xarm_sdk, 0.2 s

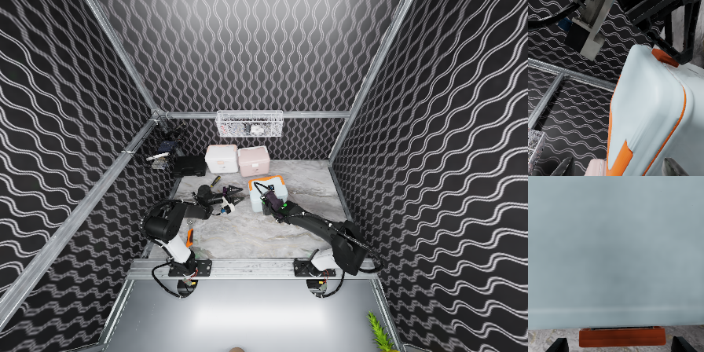R 290 -97 121, 62 12 -78, 19 -98 -1, 68. L 324 69 172, 22 -98 -2, -32 -5 -95, 61. Camera -119 -57 879, 63 0 -78, 0 -100 0
right.set_servo_cartesian([289.6, -96.8, 121.3, -179.6, -38.8, 10.5])
right.set_gripper_position(600)
left.set_servo_cartesian([324.4, 68.9, 172.2, -91.0, -18.8, -167.2])
left.set_gripper_position(537)

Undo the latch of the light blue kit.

right.set_servo_cartesian([297.6, -96.0, 122.3, -180.4, -36.8, 11.5])
right.set_gripper_position(597)
left.set_gripper_position(528)
